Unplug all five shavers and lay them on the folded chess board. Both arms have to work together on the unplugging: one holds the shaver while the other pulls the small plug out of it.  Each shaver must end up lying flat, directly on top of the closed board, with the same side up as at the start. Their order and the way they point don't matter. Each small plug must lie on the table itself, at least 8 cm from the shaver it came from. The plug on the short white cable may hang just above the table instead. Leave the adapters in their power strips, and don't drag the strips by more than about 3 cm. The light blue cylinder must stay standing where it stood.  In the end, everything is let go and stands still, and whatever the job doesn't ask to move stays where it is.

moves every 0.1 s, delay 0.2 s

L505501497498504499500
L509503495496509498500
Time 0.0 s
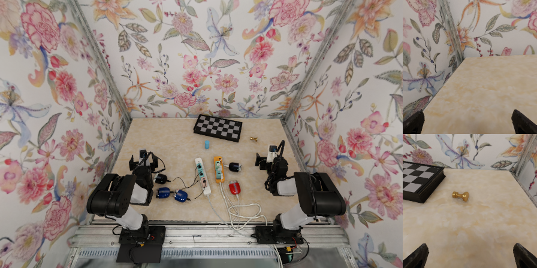C551 R590702378508533594600495493094 L421692370465509593592522532094

L521506488492520497500
L530509482489529496500
L540516477485537497500
L548523475481543498500
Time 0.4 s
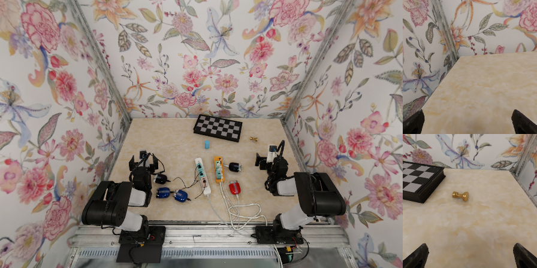C551 R590702378508533594600495493094 L424690367477512597596521520094

L554532473477547501500
L557536469475550502500
L559533466476551504495
L559525464479552504495
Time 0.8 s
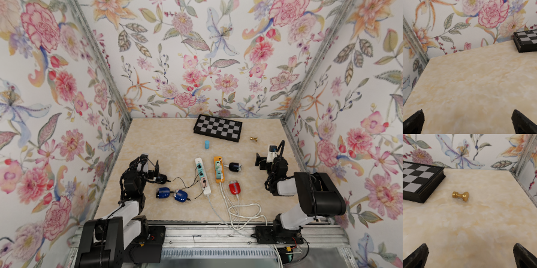C551 R590702378508533594600495493094 L434694360514526595596521481094

L557518461483553506494
L554515459485552506500
L549512457487552507495
L546509455489551507500
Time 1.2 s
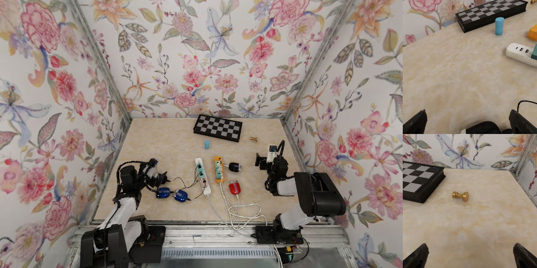C551 R590702378508533594600495493094 L449700352552545573574519436087

L543505453491551508500
L541501451493551508500
L536498450494551509500
L532496449495551509500
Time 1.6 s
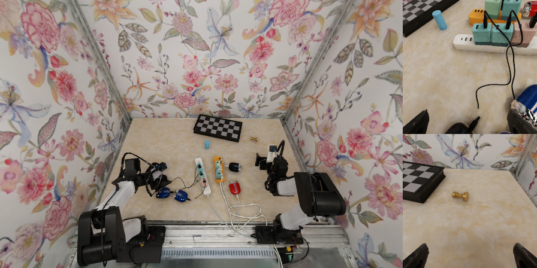C551 R590702378508533594600495493094 L460702343572559536534516407085

L528500452496546508500
L523506455496540508500
L514512465496525506500
L508514476496514504500
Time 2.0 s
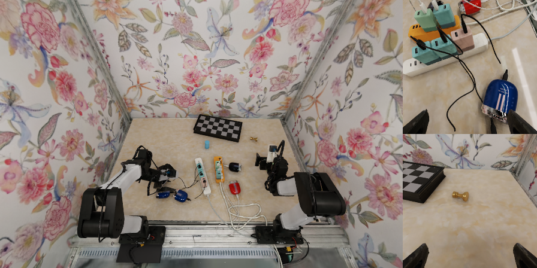C551 R590702378508533594600495493094 L470702333575567500485516403085

L502509486497505502500
L500507489496502501500
L500504492497501500500
L500502493497501499500
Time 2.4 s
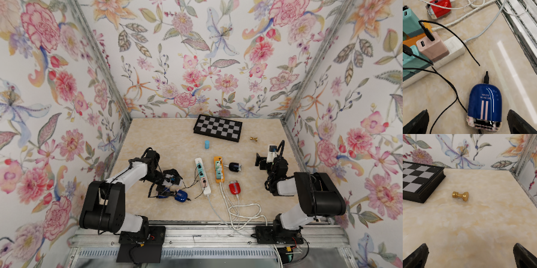C551 R590702378508533594600495493094 L472705329572569491474515405085

L500501492496501499500
L500501492496501500500
L501501492496501500500
L501500493496500499500
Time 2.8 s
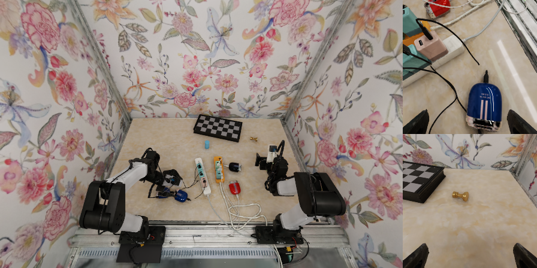C551 R590702378508533594600495493094 L472706329571569491473516405085

L501500494497500499500
L501499496
L501499498
L501498500
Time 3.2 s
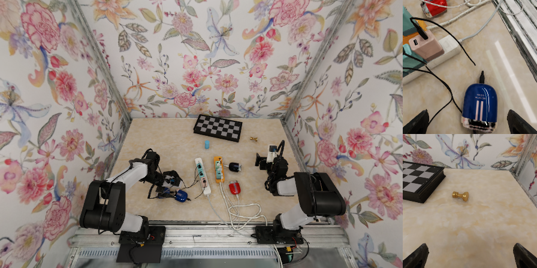C551 R590702378508533594600495493094 L472706327571569489473513405085

L501498500
L501498500
L501498501
hold
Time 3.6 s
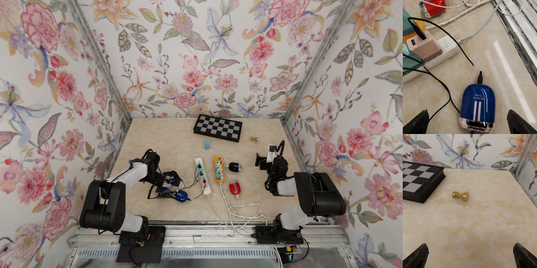C551 R590702378508533594600495493094 L472706327571569489473512405085

hold
hold
hold
R495499500500498500500 L501505499499501500500
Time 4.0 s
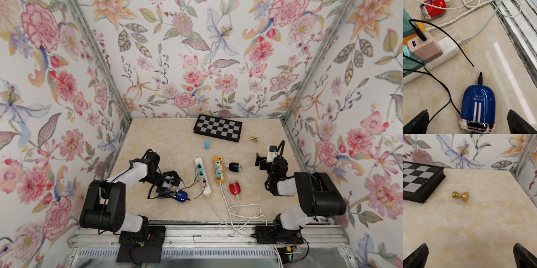C551 R590702378508533594600495493094 L472706327572569489473512405085

R490497500500496500500 L501510498498502501500
R478494501500491501500 L501521496496504501500
R467490502500486501500 L502528495495505501500
R459485503501482501500 L503531495495506501500
R456482504501480501500 L504528498497507500500
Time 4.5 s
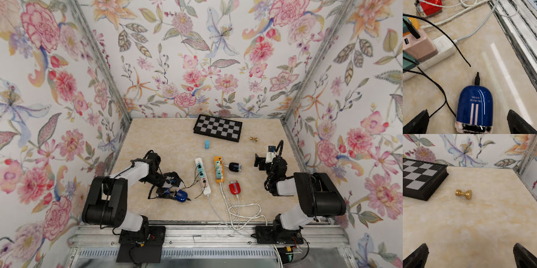C551 R586703377502535594600496499094 L472710325571568482471506405085

R454480505501479501500 L503523501499507500500
R453481505501479501500 L503520502500506500500
R452482504501479500500 L502515504501505500500
R452483503500479500500 L502512505501504500500
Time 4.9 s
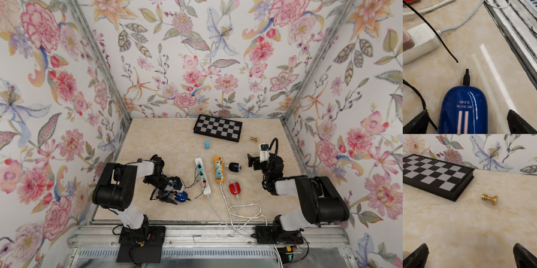C551 R573699378484535592598498518094 L473719323570566473465498406085

R452482502500480500500 L502508507502503500500
R452480502501480500500 L501506507502503500500
R452480502501480500500 L501503506503502500500
R453481501500480500500 L501502505503502500500
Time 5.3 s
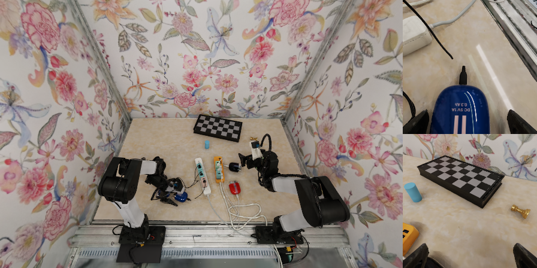C551 R558696379466536587593498537094 L473722323569566470462497407085

R453483501500480500494 L501502504
R453486500499480500494 L501501504
R452491499498480500490 L500501504502501501488
R452492499498480500493 L500501504501500501488
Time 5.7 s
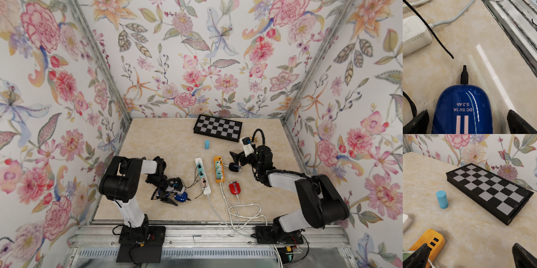C551 R544690380450535579584499554089 L473722323569566470461498408085

R452491499499479500489 L500501503501500501468
R453491498499479500493 L500502501500500501474
R453491498499479500489 L499502500500500501486
R452493497499478500493 L499502500500500501491
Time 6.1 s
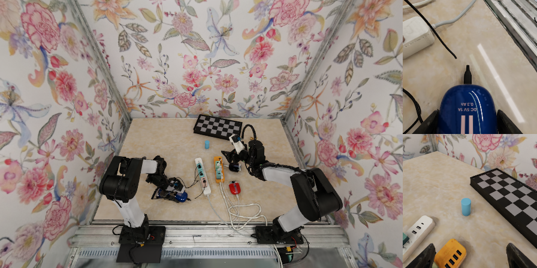C551 R530689380436537567572500569075 L474722324569566470461500408057

R452495496500478500489 L499493500500500501491
R452497495500477501493 L499484500500500501491
R453499494500477501489 L497466510500498501490
R454500494500476502492 L495450518499497500490
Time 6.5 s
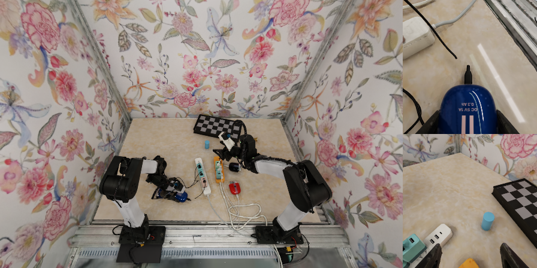C551 R516688380424537553557501582061 L474722324569566470461500408057

R455502493500476503489 L489452539499492500490
R455504492501475504493 L483462551496489499490
R456507491501475504493 L479473557494486499490
R456508490501475505500 L479478558492486499490
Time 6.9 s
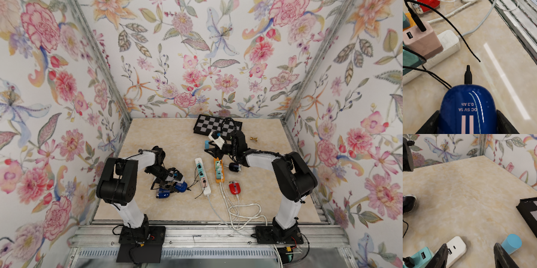C551 R503689380414536535539502592048 L472708339570568479466505406057

R457509490500476505500 L482474558493484498490
R457509490500477505500 L484469560493483498490
R461506490500482504500 L488470554493483497490
R465503491500487503500 L493473549492483496490
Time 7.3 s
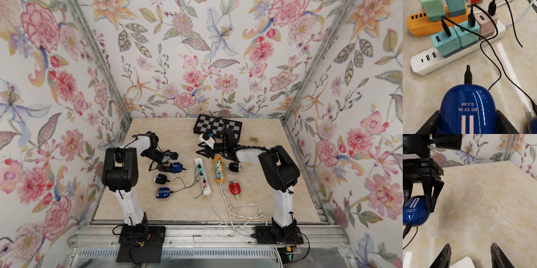C551 R490694380407532516518503598044 L465703362572568489480505402057

R474500492500492502500 L498480532492486495490
R481498495500495502500 L500484521493489495490
R489498497499497501500 L500488508494492495490
R494499499 L500490502495495495490
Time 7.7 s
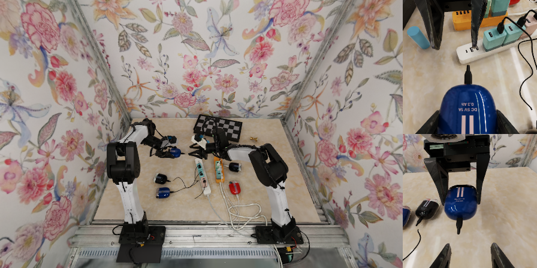C551 R481695378405530508509503600044 L464698377573568496492503400057

R495499500 L500491500496496495490
R496500499 L500492500497497495490
R496500499 L500492501498497496490
R496500499 L500492501498497496490
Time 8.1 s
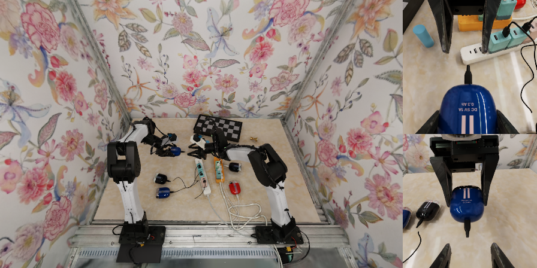C551 R481695378405530507509503600044 L464697377573568496495500400057

R496500499 L500493501499498496490
R497500498 L501494500499499497490
R498500498 L501497499
hold
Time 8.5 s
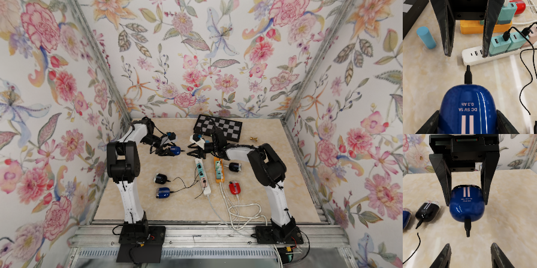C551 R480695378405529506508503600044 L463696378576565497497499400057

hold
hold
hold
R496501500501499500500
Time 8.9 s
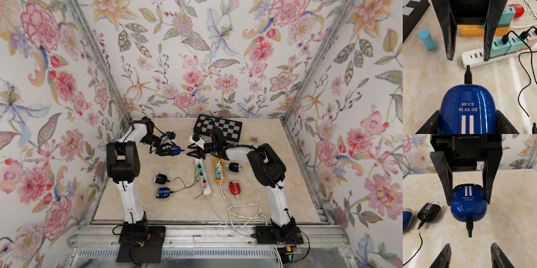C551 R479695377405529505507504600044 L464695378576564497497498400057

R491501500501498501500
R484502500502497501500
R480502499503497501500
R483500499502497501500
R488499499
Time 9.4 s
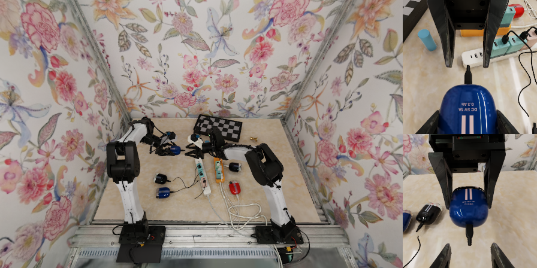C551 R475695378404529503504503600044 L464695378576564497497498400057

R495499501
R499499502
R500501502501501500484
R500501502501501500484
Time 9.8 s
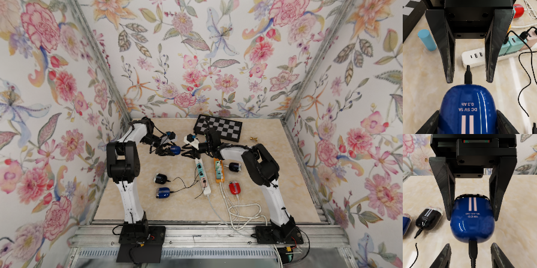C551 R472695377404528501502502600044 L464695378576564497497498400057

R501501502501501500464
R501501501501500500471
R501500502501501500490
R500500501501500500493
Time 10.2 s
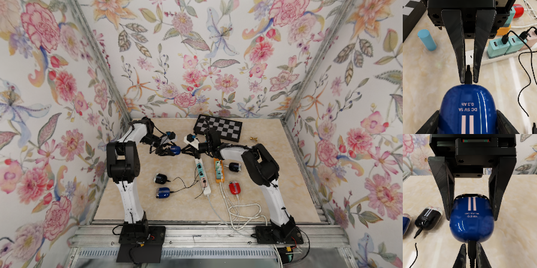C551 R472695377404528502503502600008 L464695377576564497497498400057

R505500501501500500493 L496501501
R509500500501500500493 L492500501
R518500500 L484500501
R525500498 L476500501
R531499499 L471499502
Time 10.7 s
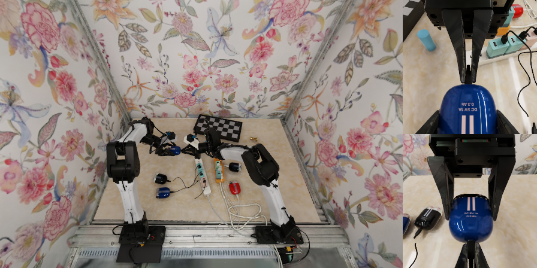C551 R472696377404528501502502600008 L464696377577564496496497400057

R536498501 L465497505503498502490
R535498504 L464497507505497504490
R523493501 L477497503503500503490
R509486495 L494500496500503503490
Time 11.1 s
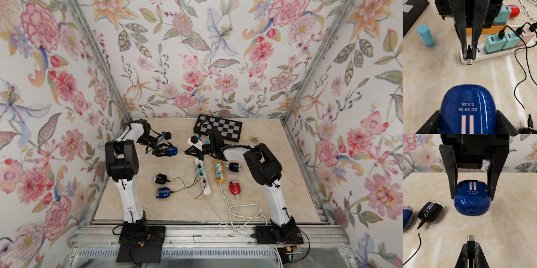C551 R481699378404529503504503600008 L454695379578563499501498400057

R502483491502497502493 L501500495500503503490
R502483492502498502493 L501501495499503503490
R502484492502498502493 L501501496499502502490
R502484493503498502493 L501501496499502502490
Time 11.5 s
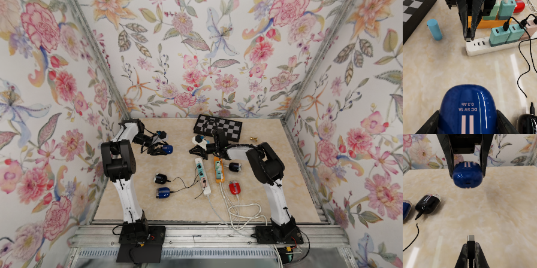C551 R483699379404529503504504600008 L453695379577563500500499400057

R502483494503498502493 L501501496
R501484496503499502493 L501500497
R500489497 L500500498
R500498498
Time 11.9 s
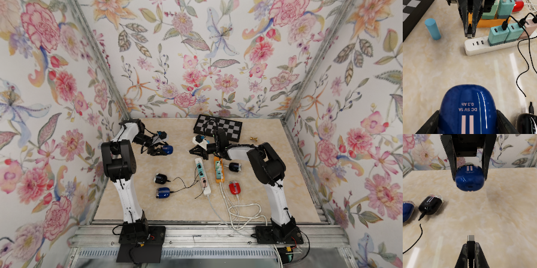C551 R483696378404528502503502600008 L453695378577564498499499400057

R500504499
R500504500
R500503501
R500503501
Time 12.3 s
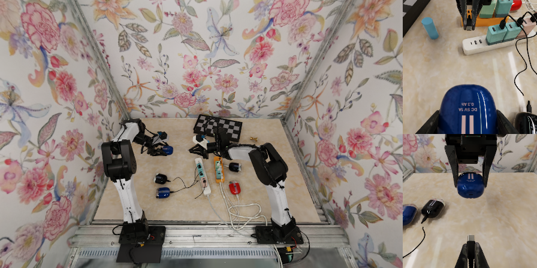C551 R483695377404527502503502600008 L453695378576565497498498400057

R500503501
R500503501
R500503501
R500503501
R500503501
R500503501
R500503501
R500503501
R500503500
R500503500
R500503500
R500503500
R508504505499500498493 L507499505500498500490
R516504510499501497493 L514499509500496500490
R536507519499502494493 L531498521501491500490
R554508528499503491493 L546497532501487500490
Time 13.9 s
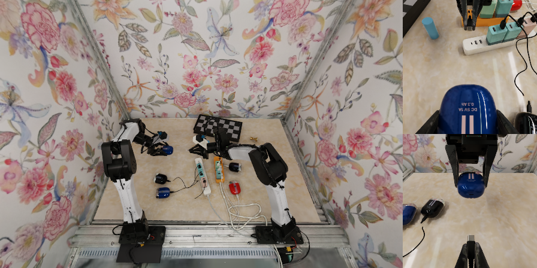C551 R484695377404528502502501600008 L454695378576565498499497400057

R569511530499504489493 L556496540502482499490
R573512526499503488493 L559491547503478499490
R573518513498501488493 L557487552505473499490
R572521504497500487493 L555483557506470500490
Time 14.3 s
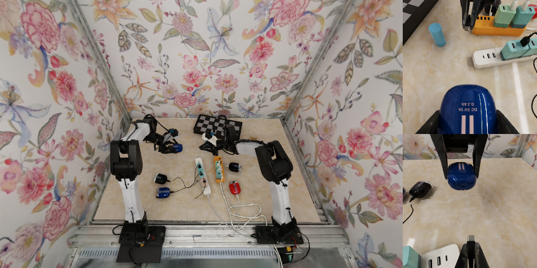C551 R504701388408538510511501599008 L471699385575566502509493401057

R572523498497500487493 L555481560507467500490
R573524496497501486493 L556480563508465500490
R573524496497502486493 L558480566509462499490
R574524497496502484493 L559482570509460498490
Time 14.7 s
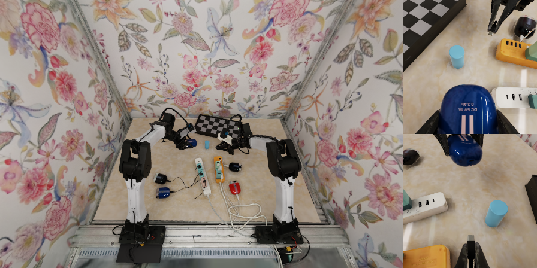C551 R527709392414549513515501599008 L490700396569570518532492406057

R559527497496502487493 L558485569510457496490
R544531495495501489493 L557485567511455494490
R523529492495499493493 L554481563514453492490
R509523491496498496493 L554475561517452490490
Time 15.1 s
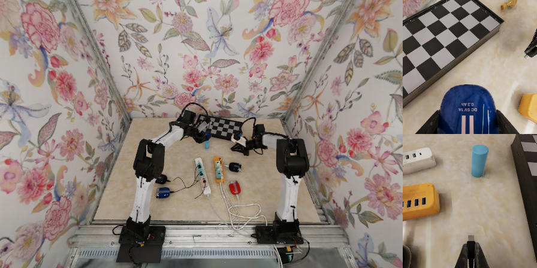C551 R549717394422560517521499598008 L512701410558571540560496420057

R503512493497498498493 L548474556521453488490
R502504495 L542475551523455488490
R502501495 L524490544520464489490
R502501495497500500493 L510503541517472491490
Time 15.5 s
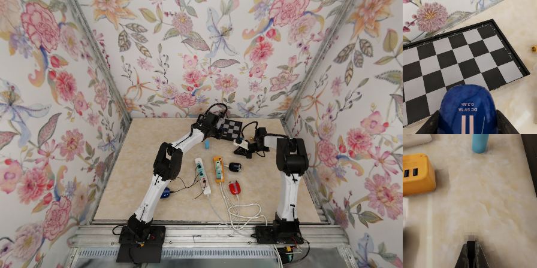C551 R551722393424563515519499598008 L533702421541564565584501446057

R502501495496500500517 L498511532513480493490
R501501495496501500517 L491508533512485494490
R504492494496500500514 L492495527512489493490
R507483495497500500500 L495488524512491493490
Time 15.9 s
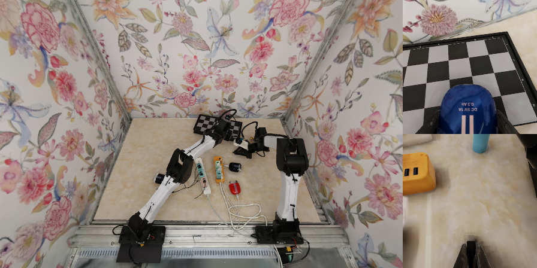C551 R551722393424563515518499598023 L538712426530560574592503460057

R509468481500500499515 L493489521510492494490
R509453470503500497515 L493489519509493495490
R506448449508500495537 L493489516508493496490
R501449438512499494529 L493489516508494496490
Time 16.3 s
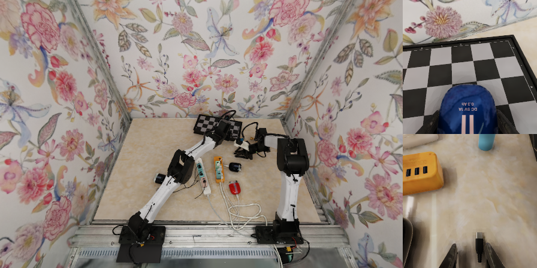C551 R552720387424564512518503598038 L538712429530557577593502462057

R498469440513499494530 L493489516508494496490
R498486452512500495515 L493489516508494496490
R495501478510500497508 L494490514507494496490
R495508495507501498500 L497489511506496497490
